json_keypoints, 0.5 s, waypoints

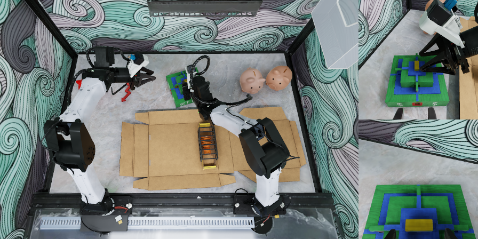R 515 -32 104, 83 27 -49, 31 -95 -1, 44. L 486 123 197, 28 -87 -41, -95 -31 2, 21. Camera 39 10 893, 35 0 -94, 0 -100 0
{"right": {"points": [416.0, -64.3, 162.9, 505.4, -1.0, 104.4, 525.3, -62.1, 103.9]}, "left": {"points": [452.7, 227.4, 246.2, 466.6, 116.9, 197.2, 505.3, 129.5, 196.6]}}

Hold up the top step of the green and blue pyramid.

{"right": {"points": [432.3, -57.7, 145.5, 522.6, 6.2, 88.8, 542.6, -55.4, 88.2]}, "left": {"points": [452.9, 227.4, 246.1, 467.0, 117.0, 197.1, 505.1, 129.4, 196.5]}}
